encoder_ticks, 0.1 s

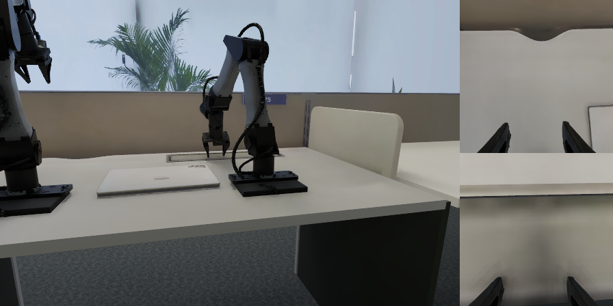R joints 16 103 55 -21 9 15, 365 -233 17, 38 -6 -92, -3 -100 5, 63. L joints 12 69 90 -82 6 11, 250 345 303, 49 -1 -87, -1 -100 0, 52. Camera -734 -39 252, 95 -22 -20, -22 -97 0
2230,3223,2673,1806,2151,2223,63,2183,2834,3067,1118,2117,2169,52

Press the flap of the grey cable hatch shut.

2232,3256,2662,1872,2126,2218,63,2183,2834,3067,1118,2117,2169,52
